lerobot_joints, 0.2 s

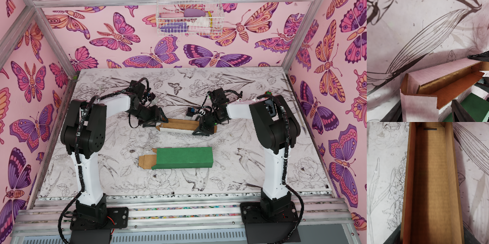R joints 21 118 68 -16 -35 -54, 370 -62 14, 10 65 -75, 99 -15 1, 54. L joints -16 119 79 -33 35 -17, 388 89 40, 5 -62 -78, -9 -78 62, 57. Camera -156 9 877, 54 -2 -84, -4 -100 0
{"right_j1.pos": 20.9, "right_j2.pos": 117.6, "right_j3.pos": 67.6, "right_j4.pos": -16.2, "right_j5.pos": -34.5, "right_j6.pos": -54.0, "right_grip.pos": 59, "left_j1.pos": -16.4, "left_j2.pos": 119.2, "left_j3.pos": 78.7, "left_j4.pos": -33.5, "left_j5.pos": 35.1, "left_j6.pos": -17.0, "left_grip.pos": 62}

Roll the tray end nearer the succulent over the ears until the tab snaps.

{"right_j1.pos": 21.9, "right_j2.pos": 118.1, "right_j3.pos": 68.0, "right_j4.pos": -16.6, "right_j5.pos": -34.4, "right_j6.pos": -55.2, "right_grip.pos": 55, "left_j1.pos": -16.8, "left_j2.pos": 118.6, "left_j3.pos": 79.0, "left_j4.pos": -33.0, "left_j5.pos": 36.7, "left_j6.pos": -17.3, "left_grip.pos": 62}
